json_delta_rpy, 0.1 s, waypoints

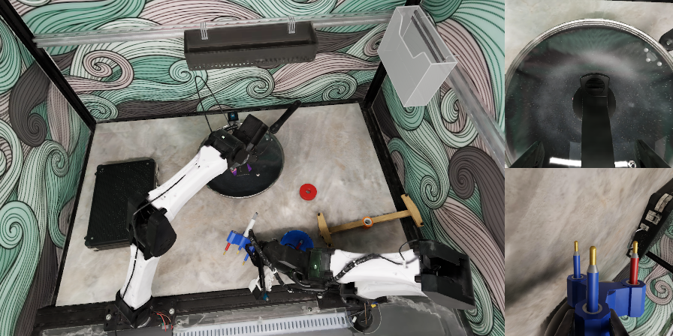R 135 -30 100, 50 61 -62, 1 71 70, 24. L 417 -10 192, 60 3 -80, 6 -100 0, 71. Camera -116 -31 968, 52 -2 -86, -9 -100 -3

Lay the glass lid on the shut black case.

{"right": {"position": {"x": 0.9, "y": 0.6, "z": 0.1}, "rotation": {"roll": 0.1, "pitch": -0.2, "yaw": 0.1}, "grip": 0.00}, "left": {"position": {"x": 18.8, "y": -6.5, "z": -30.5}, "rotation": {"roll": -0.2, "pitch": 0.6, "yaw": 0.0}, "grip": 0.76}}
